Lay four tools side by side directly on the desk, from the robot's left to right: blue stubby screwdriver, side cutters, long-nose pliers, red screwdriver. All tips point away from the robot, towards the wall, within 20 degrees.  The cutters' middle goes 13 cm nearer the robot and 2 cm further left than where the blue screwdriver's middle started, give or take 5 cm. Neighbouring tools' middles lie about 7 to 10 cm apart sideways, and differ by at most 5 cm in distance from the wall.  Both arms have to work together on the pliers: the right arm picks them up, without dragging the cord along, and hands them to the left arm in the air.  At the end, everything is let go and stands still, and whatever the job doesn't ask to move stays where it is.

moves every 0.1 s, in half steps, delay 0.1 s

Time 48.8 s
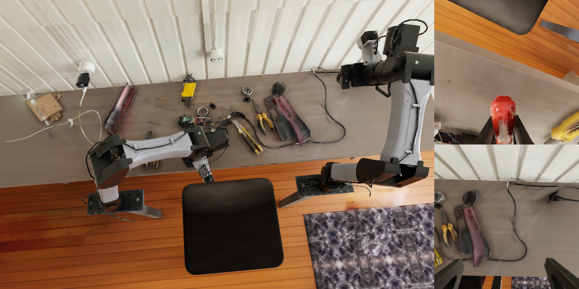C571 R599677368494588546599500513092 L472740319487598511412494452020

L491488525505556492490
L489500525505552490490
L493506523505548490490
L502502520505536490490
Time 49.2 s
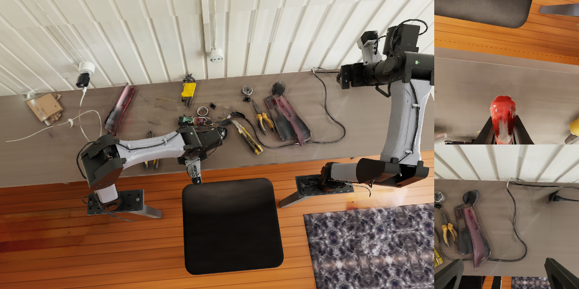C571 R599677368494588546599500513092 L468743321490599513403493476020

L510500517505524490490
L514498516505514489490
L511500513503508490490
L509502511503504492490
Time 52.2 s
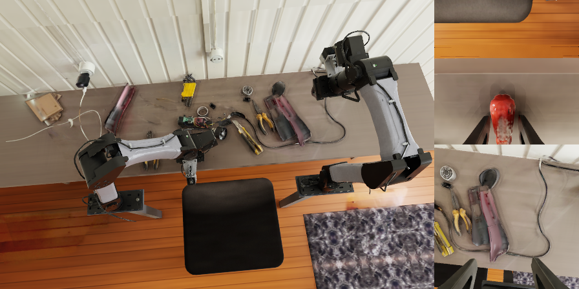C571 R579692364492595531597501523062 L468750323496599516401497490033

R461548504490508495488 L507424493498492496500
R455552503490508495488 L503416492497482494500
R444564498487504495494 L501406490493476493500
R460554500490506495500 L499420488493478493500
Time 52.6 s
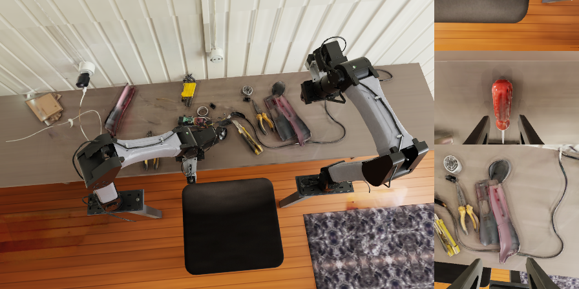C571 R570699362493596525597501524050 L468744323494599515401496487033

R462552500491506493489 L495434489491474493500
R456554499491506493489 L489446489489468493500
R442564496487504493494 L493446493487462493500
R460556498489506493500 L499448492491470491500
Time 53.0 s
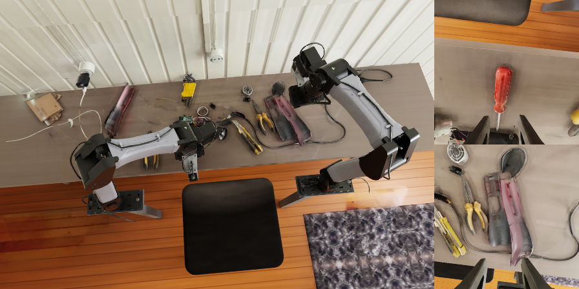C571 R562707361494598519597501525040 L468738323493599512403496477033

R462556498489506493492 L501452492489468491500
R458558495489506495492 L497458490487466491500
R447570492487502495500 L497454494487462491500
R461560492489502495500 L499458494489468491500
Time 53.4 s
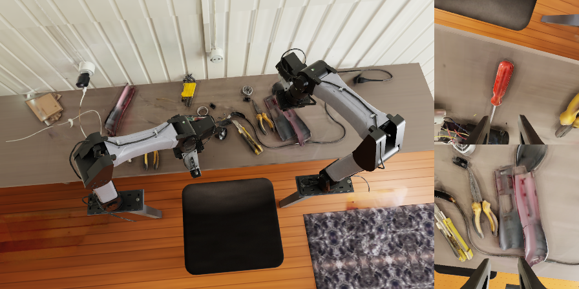C571 R554715361496599513597500526032 L467735324494600507407497463033

R461562492489504495500 L501460492489468493500
R455564489486502496500 L499462490487466493500
R445576486482502496500 L501462494487462491500
R459562487484502496500 L501468492487470493500
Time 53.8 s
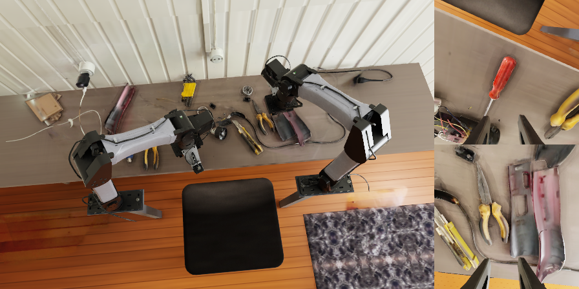C571 R547724360499600508596499527032 L466732325496600503413498451033

R459560489486502496500 L499466492485464492500
R455560489486502498500 L501464492483456492500
R461550490488502499500 L501466492485462492500
R473530493492502499500 L501468492483458492500
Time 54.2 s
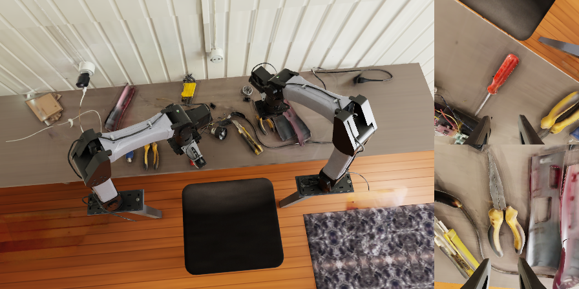C571 R540734359501600501596499529032 L465730326498600498422497437033

R486506498 L499468492479454492500
R490498501 L501464494477446491500
R492498499 L502464496475442489500
R492498499 L503466492473442489500
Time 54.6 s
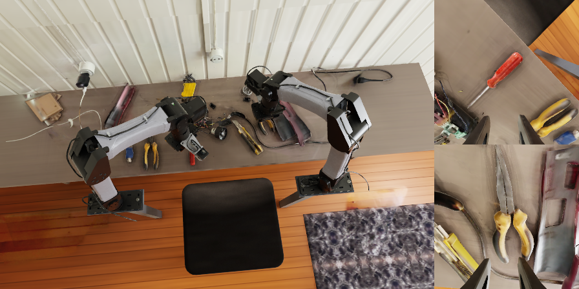C571 R538736358501600500596499529032 L464728328503600492437496423033

R494500497 L503468490471442491500
R498504496 L505466492471442489500
R503506494 L507464493469442487500
R505504494 L507464493469442487505
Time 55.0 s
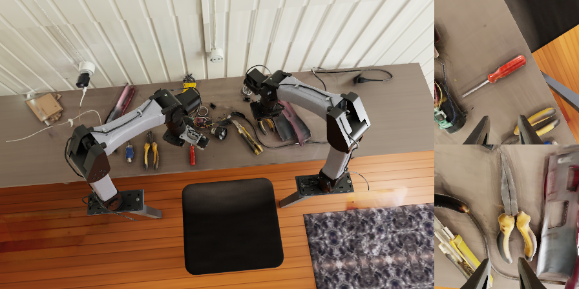C571 R537736359500600500596500528032 L463725329510598484459490409033

R504500496 L511462493468442484505
R504500496 L513458493468444482500
R504500496 L515456496468444482500
R504500496 L517454496468446480500
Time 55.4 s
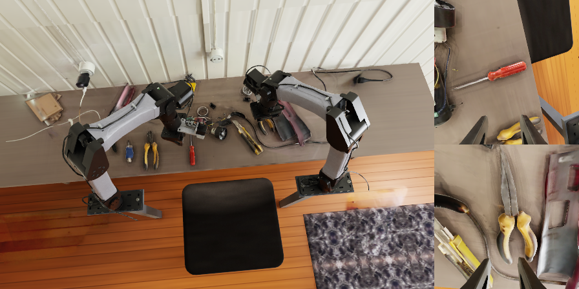C571 R537736359500600499596500527032 L462724330520595477484479403037

R504500496 L517452496468446478500
R504500496 L518452498468448476507
R504500496 L518450498467448474507
R502500496 L518450498467448472506
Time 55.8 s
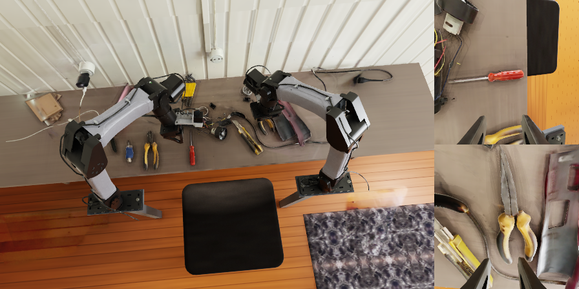C571 R537736359500600499596500527032 L462721332532590471508467406042

L520450498469448470500
L520450498469450468505
L524444503471450467500
L525442507474452465506
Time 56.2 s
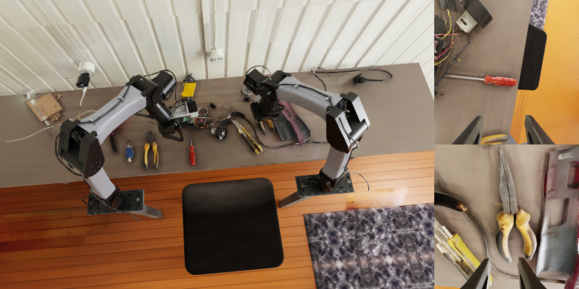C571 R538736358501600499596499527032 L462720333547582468527452417048

L525442509474452465500
L527442509474454463506
L527440511472454461500
L529440513472454459507
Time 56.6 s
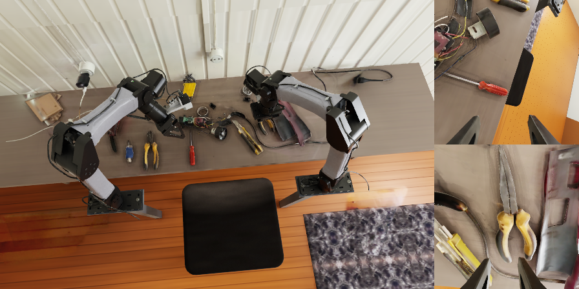C571 R538736358501600499596499528032 L462718335562573471540438432055

L529438515475454457505
L528436517475456457507
L528432521477458455505
L527430525479458453508
